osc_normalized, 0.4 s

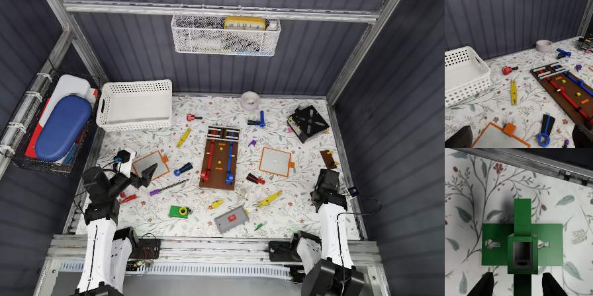R 162 -426 75, 16 -47 -87, -95 -30 -2, 45. L 273 260 201, 84 -49 -24, -51 -86 0, 92. Camera -100 -15 981, 48 -1 -88, 2 -100 2

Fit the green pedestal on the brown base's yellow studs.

[0.001, -0.004, 0.002, 0.000, 0.000, 0.000, 0.04, 0.000, 0.000, 0.000, 0.000, 0.000, 0.000, -1.00]
